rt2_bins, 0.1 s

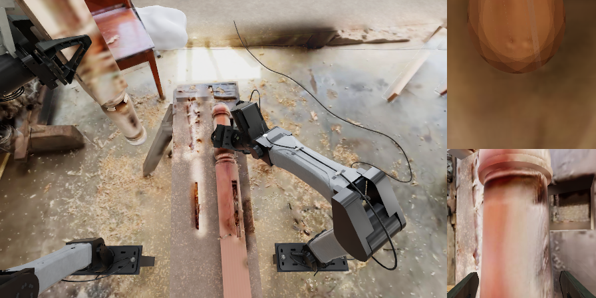R 347 -53 38, 43 47 -77, 6 -87 -50, 79. L 338 203 445, 72 -70 -1, -70 -72 1, 64. Camera -14 -44 728, 43 -1 -90, -1 -100 0

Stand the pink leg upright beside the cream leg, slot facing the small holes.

0 128 128 128 128 128 128 38 128 128 128 128 128 128 117
